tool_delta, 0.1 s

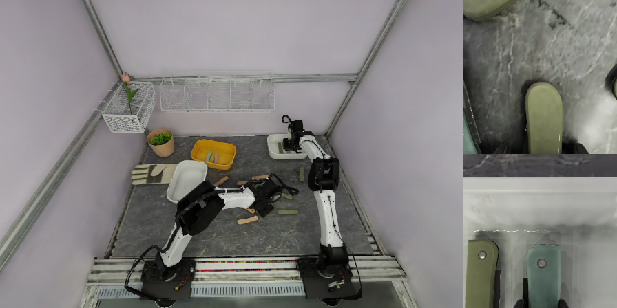R 348 848 761, 1 86 51, 100 -1 -2, 23. L 165 861 382, 35 91 22, 53 0 -85, 45. Camera 875, 0 77 64, 100 -1 0

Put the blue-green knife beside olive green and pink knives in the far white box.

R498495502501500500477 L500500500500500500501
